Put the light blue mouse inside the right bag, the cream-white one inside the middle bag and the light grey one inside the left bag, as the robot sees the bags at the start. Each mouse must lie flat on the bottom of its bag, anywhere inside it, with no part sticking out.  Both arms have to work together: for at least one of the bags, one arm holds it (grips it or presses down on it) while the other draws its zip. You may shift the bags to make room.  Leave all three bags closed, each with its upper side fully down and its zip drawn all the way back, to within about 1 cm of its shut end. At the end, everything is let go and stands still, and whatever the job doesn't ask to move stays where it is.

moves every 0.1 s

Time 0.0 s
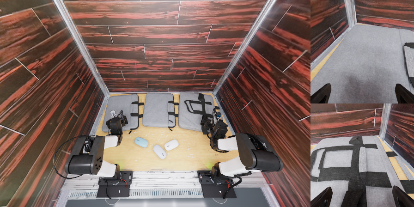C551 R609673358517529594598503481095 L426677358464540584593504538095

R487499507496499501492 L504500505496502498493
R473499514491499501492 L508499511491504496493
R465495519489498501500 L510497516488505494500
R465493521489500502493 L512495518488506492492
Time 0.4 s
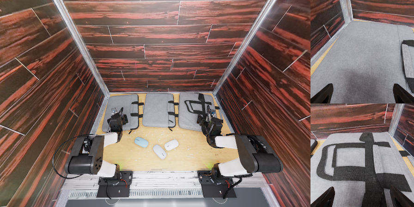C551 R599673363512536593599502487086 L428677361468547582594504534087

R469500518486502502493 L513498515486506492492
R470507516484503502500 L513503511484506492500
R469508515483503502492 L513504511483506491492
R469510515482503502492 L513507510482506491492
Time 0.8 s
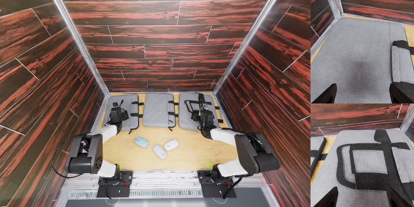C551 R586672370509547588599502489076 L432674367478558578596501527076

R469511514482503501500 L512510509481506491500
R469510514482503501492 L511510508481506492492
R468509513482503501493 L511509508481506491492
R469508513482502501500 L511507508482505492500
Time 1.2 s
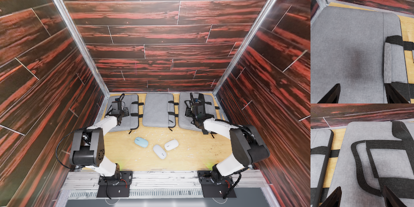C551 R575672376507559581599502490067 L435675372486570571598497522066

R468508512482502501492 L512506507482506491492
R468508512482502500492 L512506507482506491492
R467509511482501500500 L512506506482506492500
R467508510482501500493 L512506506482506492492
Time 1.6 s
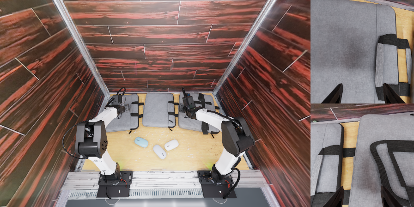C551 R561673383504571570600502492058 L439675378497581559598492516057

R467508510482501500493 L512506505481506492492
R467508509482501500500 L512505504481506492500
R465509508481500501492 L511506503481506492493
R465510506481499501492 L511506501481507492493
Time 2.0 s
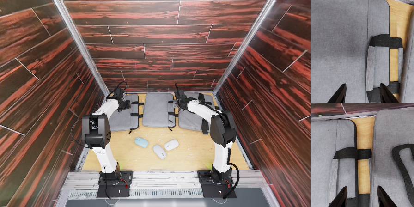C551 R549672391503580560600502493047 L442675384506588547598486513047

R468510504481499500500 L510507499482507493500
R479510497484500500500 L507507495485506495500
R483513494487500499500 L508509495488504496500
R487515493489501499500 L508509497490503497500
